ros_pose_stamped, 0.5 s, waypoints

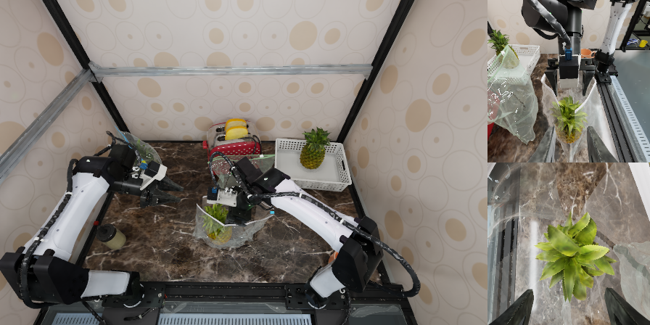R 212 -14 210, 0 53 -85, 100 -3 -2, 73. L 217 133 323, -2 -93 -37, -100 3 -1, 32. Camera -121 -71 878, 64 1 -77, 1 -100 -1
right_pose: {position: {x: 0.2122, y: -0.0144, z: 0.2104}, orientation: {x: -0.693, y: -0.666, z: -0.192, w: 0.200}}
right_gripper: {position: 0.0729}
left_pose: {position: {x: 0.2174, y: 0.1325, z: 0.3233}, orientation: {x: 0.576, y: -0.595, z: 0.393, w: 0.401}}
left_gripper: {position: 0.0322}

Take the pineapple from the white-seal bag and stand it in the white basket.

right_pose: {position: {x: 0.2198, y: 0.0098, z: 0.1926}, orientation: {x: -0.698, y: -0.659, z: -0.195, w: 0.201}}
right_gripper: {position: 0.0595}
left_pose: {position: {x: 0.2175, y: 0.1325, z: 0.3239}, orientation: {x: 0.574, y: -0.596, z: 0.395, w: 0.399}}
left_gripper: {position: 0.0335}
